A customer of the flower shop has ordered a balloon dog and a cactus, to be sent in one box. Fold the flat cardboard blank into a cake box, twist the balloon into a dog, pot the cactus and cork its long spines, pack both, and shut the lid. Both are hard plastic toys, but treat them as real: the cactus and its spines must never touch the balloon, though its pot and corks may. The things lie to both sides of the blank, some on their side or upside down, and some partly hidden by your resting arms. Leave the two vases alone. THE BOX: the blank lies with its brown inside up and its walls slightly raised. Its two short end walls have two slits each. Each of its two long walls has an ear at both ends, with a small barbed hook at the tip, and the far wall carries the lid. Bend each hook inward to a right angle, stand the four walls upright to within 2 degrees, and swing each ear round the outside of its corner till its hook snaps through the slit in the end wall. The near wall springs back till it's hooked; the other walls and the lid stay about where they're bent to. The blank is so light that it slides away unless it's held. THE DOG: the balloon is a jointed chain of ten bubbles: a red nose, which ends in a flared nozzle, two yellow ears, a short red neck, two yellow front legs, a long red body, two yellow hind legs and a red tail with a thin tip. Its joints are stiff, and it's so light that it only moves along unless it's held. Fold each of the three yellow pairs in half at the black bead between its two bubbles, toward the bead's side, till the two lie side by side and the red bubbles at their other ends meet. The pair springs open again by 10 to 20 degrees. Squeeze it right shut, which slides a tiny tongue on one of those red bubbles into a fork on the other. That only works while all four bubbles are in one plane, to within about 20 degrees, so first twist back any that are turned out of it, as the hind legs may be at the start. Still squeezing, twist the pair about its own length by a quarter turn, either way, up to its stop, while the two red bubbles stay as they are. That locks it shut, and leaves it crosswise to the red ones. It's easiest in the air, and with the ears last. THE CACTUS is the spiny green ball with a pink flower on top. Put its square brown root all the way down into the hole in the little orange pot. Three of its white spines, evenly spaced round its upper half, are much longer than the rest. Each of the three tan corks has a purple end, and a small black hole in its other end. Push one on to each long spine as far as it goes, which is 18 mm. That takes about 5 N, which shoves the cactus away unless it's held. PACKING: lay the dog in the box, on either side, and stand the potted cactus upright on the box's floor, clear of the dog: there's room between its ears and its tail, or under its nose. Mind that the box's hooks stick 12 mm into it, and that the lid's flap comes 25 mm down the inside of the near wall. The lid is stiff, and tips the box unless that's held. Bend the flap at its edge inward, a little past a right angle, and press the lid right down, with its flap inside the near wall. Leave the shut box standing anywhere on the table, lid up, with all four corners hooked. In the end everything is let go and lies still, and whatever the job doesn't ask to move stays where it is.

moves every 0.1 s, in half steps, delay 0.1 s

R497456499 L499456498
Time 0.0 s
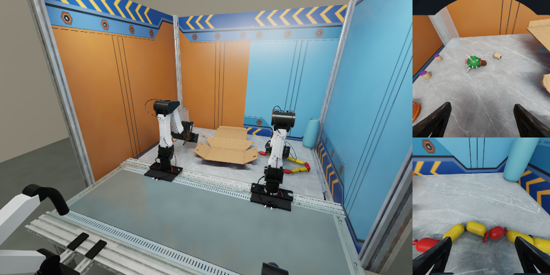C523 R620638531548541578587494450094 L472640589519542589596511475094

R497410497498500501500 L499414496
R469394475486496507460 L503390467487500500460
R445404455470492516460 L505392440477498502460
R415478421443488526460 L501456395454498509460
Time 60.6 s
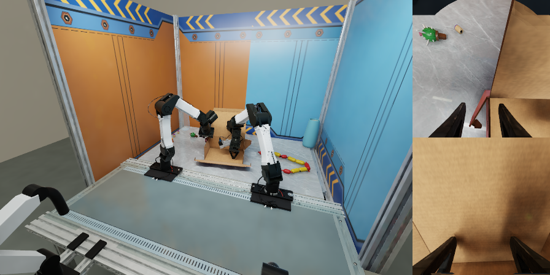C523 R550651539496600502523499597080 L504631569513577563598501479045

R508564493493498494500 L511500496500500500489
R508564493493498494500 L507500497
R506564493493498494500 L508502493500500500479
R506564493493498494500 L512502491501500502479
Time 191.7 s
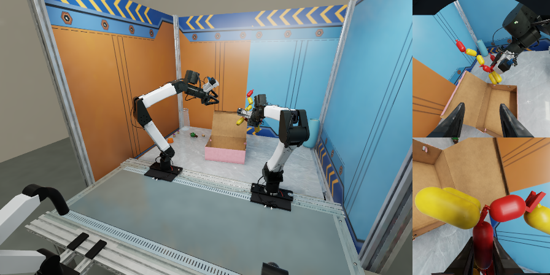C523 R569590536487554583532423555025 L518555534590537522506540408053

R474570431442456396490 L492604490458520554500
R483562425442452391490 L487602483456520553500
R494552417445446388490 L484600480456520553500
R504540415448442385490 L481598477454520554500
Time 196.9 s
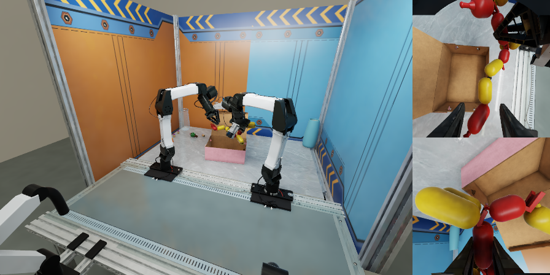C523 R555597517525583549426484566025 L520591534555582481481490402053

R509502495498500494490 L496498495
R507502495 L497498497
R507504495
R507504495
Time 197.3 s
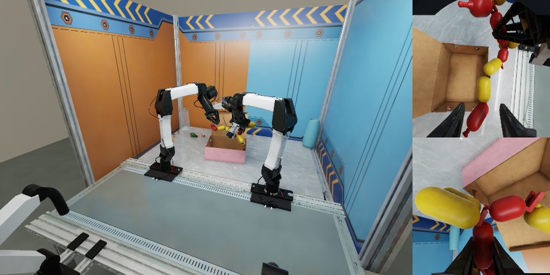C523 R555597517526583549426484566025 L519591534554582480481489402053

R507504495
R507504495
R507504495
R507504495
R506504493
R504504494
R504504494
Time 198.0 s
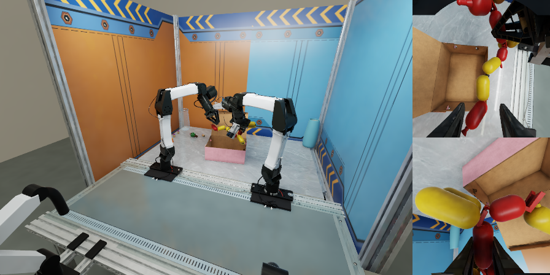C523 R555596517527583549426485566025 L519591533554582480481489403053

R502504495
R502504495
R502504495 L511512496498502507500
R503504497 L521522492498502511500
R503504497 L527528492497502516500
R503504497 L527530503497498516500
R503504497 L522528513500496513500
R503504497 L516526515504494509500
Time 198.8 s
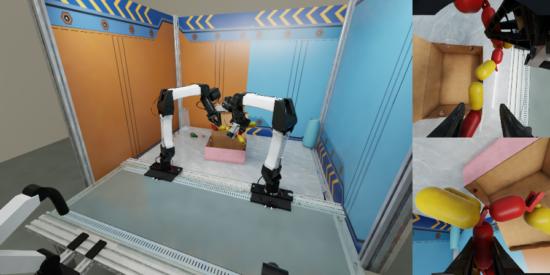C523 R555596517527583549426485566025 L522594530550583476478485404053

R503504497 L516524513505496507500
R503504497 L518526513505496507500
R501502497 L518532513505496507500
L518536515505496507500
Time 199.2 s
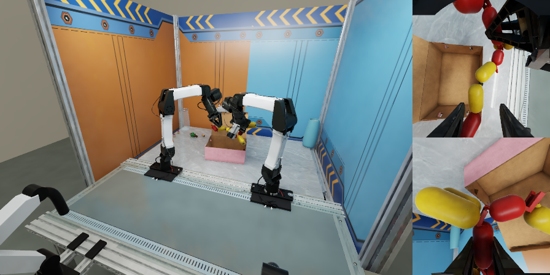C523 R556597516528583548426486566025 L523595529549583475479484404053

L515534516505496507500
L513526518506496504500
L511522519506496504500
L511520517504498505500
